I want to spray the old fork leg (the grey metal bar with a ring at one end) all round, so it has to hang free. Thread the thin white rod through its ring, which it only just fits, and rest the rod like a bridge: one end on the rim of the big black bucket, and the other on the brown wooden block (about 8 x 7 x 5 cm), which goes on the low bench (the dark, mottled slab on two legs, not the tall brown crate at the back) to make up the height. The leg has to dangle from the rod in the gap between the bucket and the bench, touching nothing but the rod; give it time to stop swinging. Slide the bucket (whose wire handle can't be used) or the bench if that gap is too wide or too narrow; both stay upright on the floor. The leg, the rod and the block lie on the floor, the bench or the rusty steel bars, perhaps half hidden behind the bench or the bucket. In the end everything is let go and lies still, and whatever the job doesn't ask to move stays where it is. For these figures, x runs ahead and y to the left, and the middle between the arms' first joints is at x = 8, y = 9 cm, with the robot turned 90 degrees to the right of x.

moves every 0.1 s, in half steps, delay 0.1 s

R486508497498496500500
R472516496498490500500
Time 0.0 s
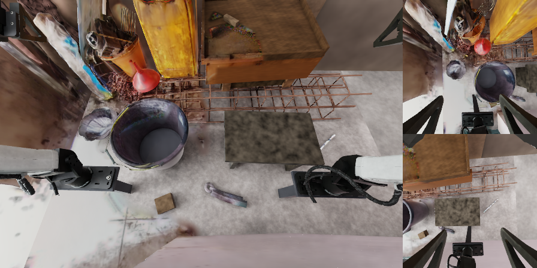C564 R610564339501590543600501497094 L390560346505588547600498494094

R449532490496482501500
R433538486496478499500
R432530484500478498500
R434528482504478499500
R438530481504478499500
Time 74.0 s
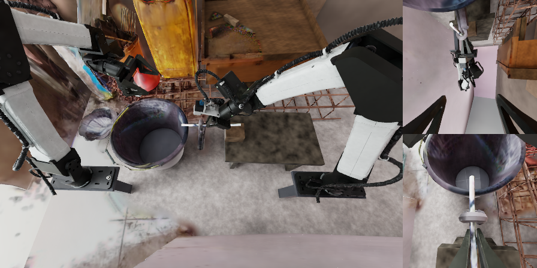C564 R499642327442581500499500600012 L456603347594525477525497597085

R498496502
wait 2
R496504501
R493512503
R491530504
R487544505502502502490
R487544505
R489540506
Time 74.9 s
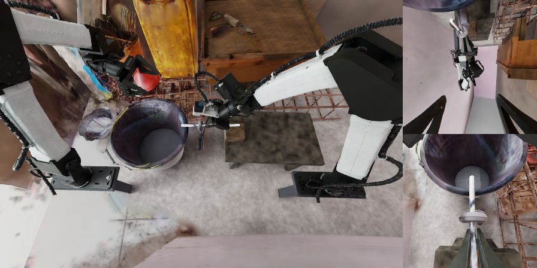C564 R499647327442582499499501600012 L456603347594525477525497597085

R488530508503502507490
R486528507505502507490
R489528504503502507490
R491528502
R496528499
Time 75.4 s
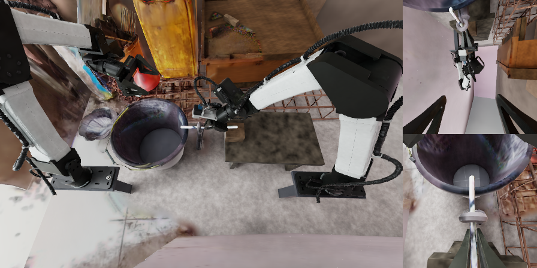C564 R498651328441581500499499600012 L456603347594525477525497597085

R496528497
R498524498
R498522498
R499518496
R499516496
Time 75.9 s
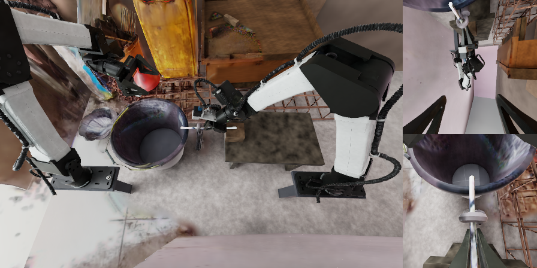C564 R497653328441580501499499600012 L456603347594525477525497597085

R501516496
R501516494
R501516494
R501516494
R503516495
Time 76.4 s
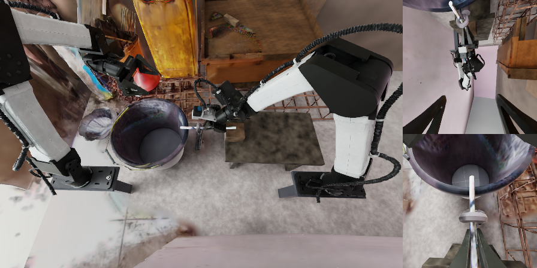C564 R497653329440580501500498600012 L456603347594525477525497597085

R506514493
R506514493
R506514493
R505514495
R507514495
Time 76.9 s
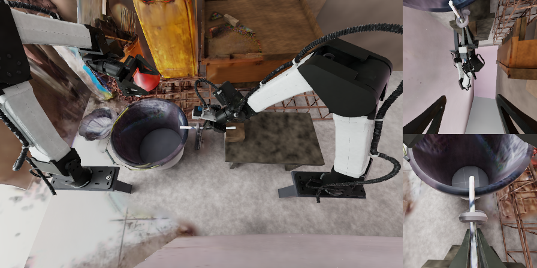C564 R497653329439579501500498600012 L456603347594525477525497597085

R507514495
R507514495499502496525
R507514495499502496525
R509516496497502493520
R525530487493502484500
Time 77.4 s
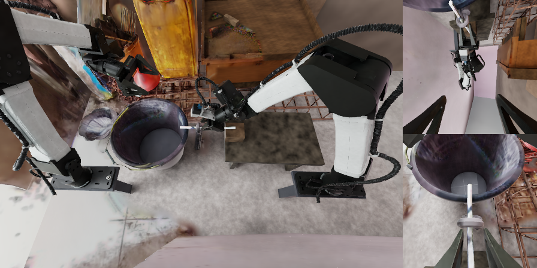C564 R494651331434575503500496600035 L456603347594525477525497597085

R528532485493502482500
R528530485493502482500
R528528485493502482500
R525526487493502484500
R525516487495500487500
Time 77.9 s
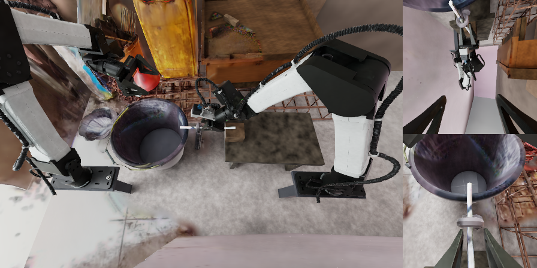C564 R495652330436577503501497600036 L456603347594525477525497597085

R520502490496500489500
R522470492497500493500
R526440495
R529396498
R530354504505498503500
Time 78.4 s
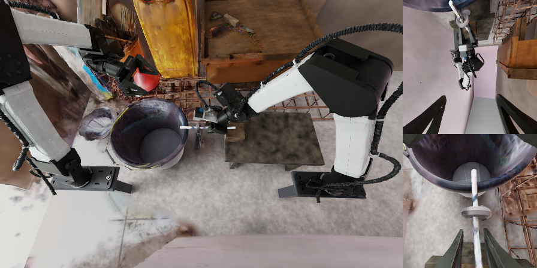C564 R499652327442581499501502600036 L456603347594525477525497597085

R531340508507498506500
R539348508
R536384505
R528406504
R516432501
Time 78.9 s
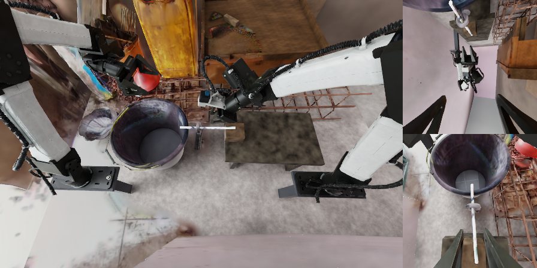C564 R504630328441581501502499600036 L456603347594525477525497597085

R508446502
R501450506502496509500
R496448509504498509500
R493446513506498511500
R493446513506498511500
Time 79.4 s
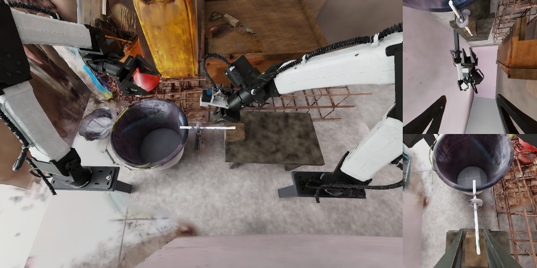C564 R506630326444583499501502600036 L456603347594525477525497597085

R493452513506498511500
R494466507504498509500
R496486501
hold
R500504498
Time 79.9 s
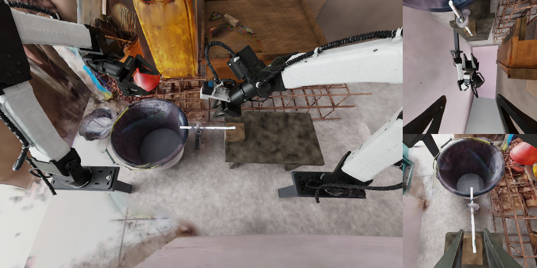C564 R505623328439579501500499600036 L456603347594525477525497597085

R500504500
R500504500
R500504500
R500504500
R500504500
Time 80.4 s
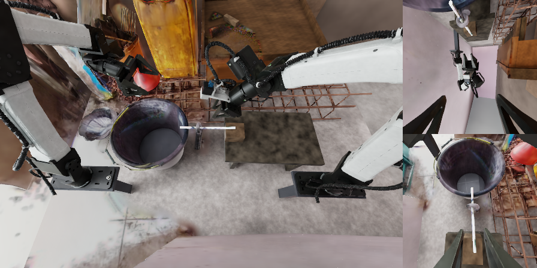C564 R505623328439579501500499600036 L456603347594525477525497597085

R500504500
R500504500
R500504500
R500504500
R500504500
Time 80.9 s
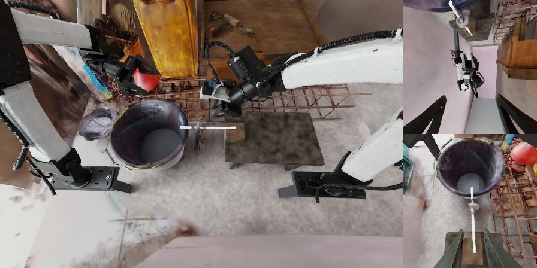C564 R505623328439579501500499600036 L456603347594525477525497597085

R500504500
R500504500
R500504500
R500504500
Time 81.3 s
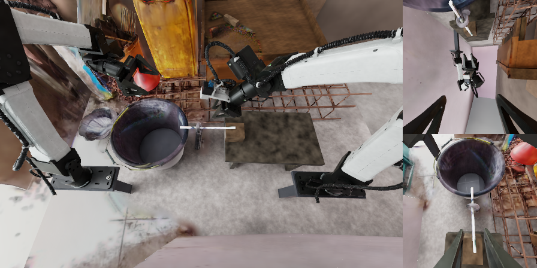C564 R505623328439579501500499600036 L456603347594525477525497597085

R500504500
hold
R500504500
hold
hold
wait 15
done
